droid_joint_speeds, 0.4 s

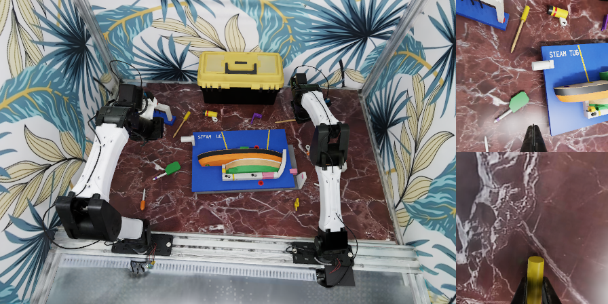R joints 8 146 132 -60 18 81, 555 -278 26, 27 -26 -93, -94 -27 -20, 14. L joints -2 76 78 -64 13 -7, 312 258 224, 42 -23 -88, -2 -97 24, 0. Camera -179 10 979, 50 2 -87, 5 -100 1

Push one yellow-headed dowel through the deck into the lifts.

[0.38, -0.16, 0.00, 0.00, -0.14, -0.28, 1.00, 0.00, 0.00, 0.00, 0.00, 0.00, 0.00, 1.00]
